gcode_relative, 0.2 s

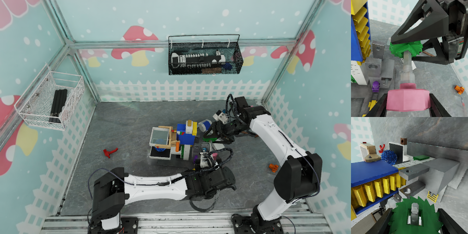R 311 -115 212, 2 70 -72, 1 -72 -70, 62. L 220 -106 206, 86 -27 -43, -15 -94 31, 57. Camera -121 48 892, 63 -1 -77, -1 -100 0

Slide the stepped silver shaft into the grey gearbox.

T1 G91 G1 X-5.7 Y0.4 Z-0.9 A0.0 B0.0 C0.0 S20.5
T2 G91 G1 X0.0 Y0.0 Z0.0 A0.0 B0.0 C0.0 S17.0
